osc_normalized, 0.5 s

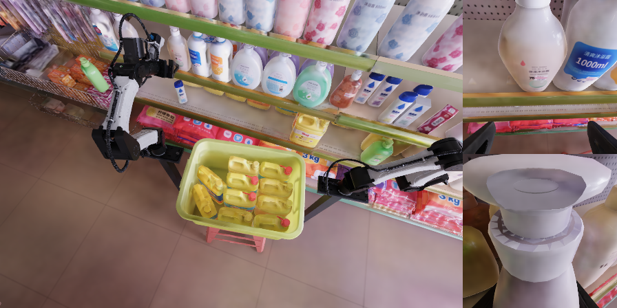R 220 -816 143, 79 -56 -24, -58 -81 0, 63. L 269 411 437, 83 -18 -53, -17 -98 7, 94. Camera -407 -17 1077, 45 10 -89, 22 -98 0

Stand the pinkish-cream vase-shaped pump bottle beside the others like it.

[-0.384, -0.084, 0.002, -0.013, -0.002, -0.003, 0.53, -0.036, -0.437, -0.084, -0.110, -0.095, -0.390, -1.00]
